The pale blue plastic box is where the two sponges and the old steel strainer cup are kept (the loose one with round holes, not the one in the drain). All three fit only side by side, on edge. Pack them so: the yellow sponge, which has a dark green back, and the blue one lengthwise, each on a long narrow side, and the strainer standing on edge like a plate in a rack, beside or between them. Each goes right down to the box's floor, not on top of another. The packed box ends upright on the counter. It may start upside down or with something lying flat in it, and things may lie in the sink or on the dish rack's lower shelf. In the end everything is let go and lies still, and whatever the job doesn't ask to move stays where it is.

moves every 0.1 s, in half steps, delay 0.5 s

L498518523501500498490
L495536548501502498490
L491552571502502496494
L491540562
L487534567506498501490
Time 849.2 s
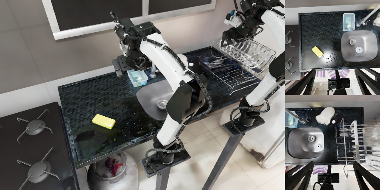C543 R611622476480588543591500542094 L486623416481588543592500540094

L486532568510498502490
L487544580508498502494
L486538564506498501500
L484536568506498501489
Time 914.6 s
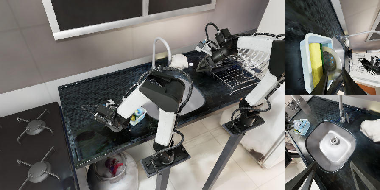C543 R576657472431571509537524590082 L485679416523540589539413529033

L510444487504506497500
L523474493503506493500
L514480498503504495500
L504482500
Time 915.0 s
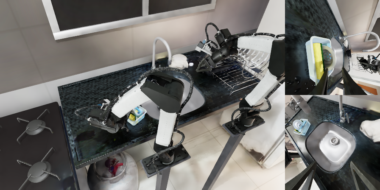C543 R576657472431571509537524590082 L480671411522540589541414529033

L500482500
L497484501
L496486500
L496492500
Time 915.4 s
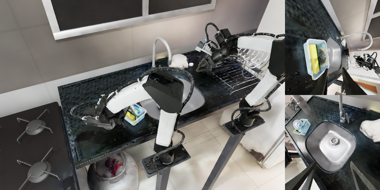C543 R576657472431571509537524590082 L480665409524539589542413527033

L497496501
hold
hold
hold
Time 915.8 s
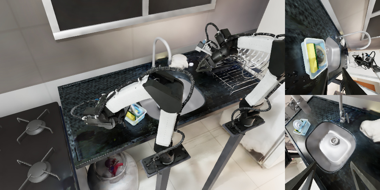C543 R576657472431571509537524590082 L481663409525539589542413526033

hold
hold
hold
hold
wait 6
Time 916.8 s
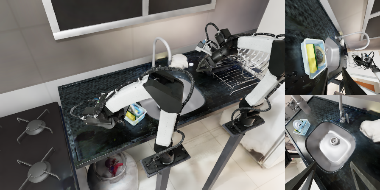C543 R576657472430571510537524590082 L480662409525538589541412526033

done
